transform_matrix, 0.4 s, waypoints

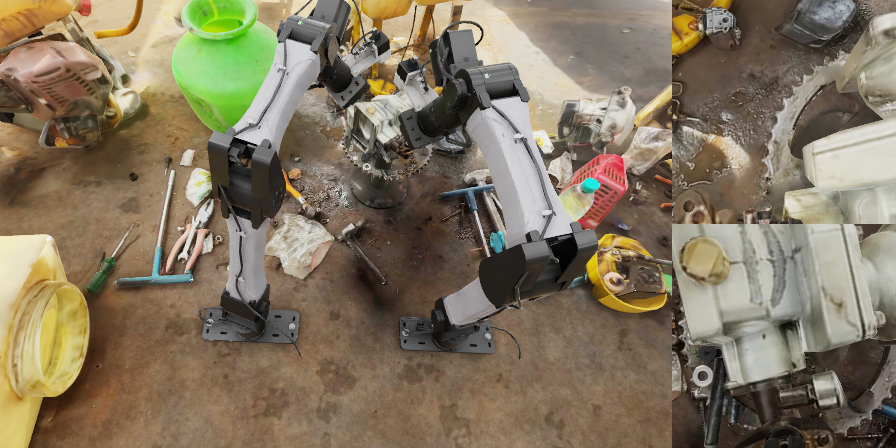R 320 -97 276, 42 25 -87, 50 -87 -1, 6. L 436 3 254, 34 -48 -81, -83 -56 -1, 0. Camera -198 37 855, 47 0 -88, 4 -100 2
right matrix: 0.759 0.495 0.422 0.320 0.428 -0.869 0.249 -0.097 0.490 -0.008 -0.872 0.276; gripper: 0.006
left matrix: 0.449 -0.827 0.338 0.436 -0.670 -0.562 -0.485 0.003 0.591 -0.009 -0.807 0.254; gripper: 0.000

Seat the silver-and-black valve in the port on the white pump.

right matrix: 0.759 0.495 0.422 0.317 0.428 -0.869 0.249 -0.098 0.490 -0.008 -0.872 0.283; gripper: 0.000
left matrix: 0.450 -0.827 0.337 0.436 -0.671 -0.562 -0.484 0.003 0.590 -0.008 -0.807 0.254
